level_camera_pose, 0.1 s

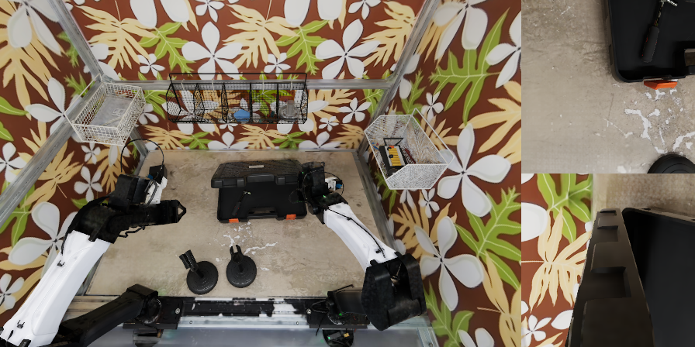R 148 679 505, -3 59 81, 3 81 -59, 36. L -283 630 342, 28 82 49, 95 -30 -5, 71. Camera 889, -1 79 62, 100 2 0
R537670376497559581503581441036 L429657336528582549595470495071

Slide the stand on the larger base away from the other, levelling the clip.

R536678372495549587502587451000 L433657325532584544591460509072
